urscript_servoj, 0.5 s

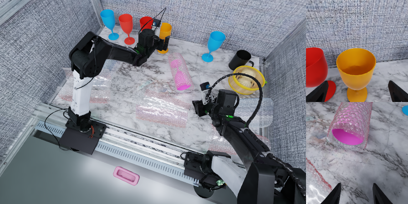R joints 10 65 22 -3 -19 -19, 278 -201 71, 60 43 -68, 59 -81 1, 50. L joints -25 124 76 37 -17 -3, 571 88 161, 98 -14 -17, -15 -99 -1, 92. Camera -91 -80 710, 41 13 -90, 30 -95 0
servoj([0.1799, 1.1319, 0.3822, -0.0473, -0.3285, -0.3272]) # right
rq_move(118) # right
servoj([-0.4410, 2.1691, 1.3322, 0.6543, -0.2947, -0.0472]) # left
rq_move(1) # left

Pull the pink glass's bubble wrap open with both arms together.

servoj([0.2649, 1.2030, 0.3590, 0.2285, -0.1911, -0.1204]) # right
rq_move(116) # right
servoj([-0.4471, 2.1310, 1.3041, 0.6436, -0.3149, -0.0526]) # left
rq_move(0) # left
